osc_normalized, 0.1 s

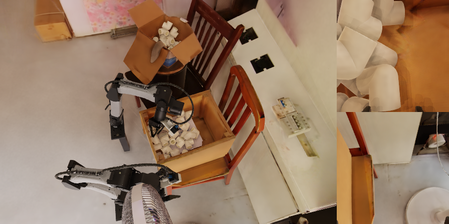R 269 -280 308, 85 -3 -53, -4 -100 0, 93. L 222 16 216, -33 -50 -80, -60 -55 58, 40. Camera 194 -527 1348, 9 50 -86, 99 -17 0

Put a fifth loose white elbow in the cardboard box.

[0.000, 0.000, 0.000, 0.000, 0.000, 0.000, -1.00, -0.004, -0.007, -0.021, 0.019, 0.016, 0.001, 0.14]
